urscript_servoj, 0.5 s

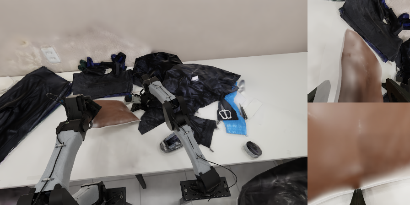R joints 22 160 141 -67 -50 -85, 445 88 13, -25 72 -64, 95 32 -1, 0. L joints 4 69 51 -25 -5 -45, 353 268 190, 72 14 -68, 57 -67 47, 81. Camera -82 -14 837, 57 -3 -82, -9 -100 -3
servoj([0.3836, 2.7896, 2.4623, -1.1776, -0.8715, -1.4752]) # right
rq_move(255) # right
servoj([0.0669, 1.2072, 0.8930, -0.4348, -0.0889, -0.7819]) # left
rq_move(32) # left

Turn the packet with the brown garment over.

servoj([0.3933, 2.7985, 2.4759, -1.1922, -0.8656, -1.4799]) # right
servoj([0.0617, 1.2262, 0.9213, -0.4648, -0.0701, -0.7773]) # left
rq_move(33) # left
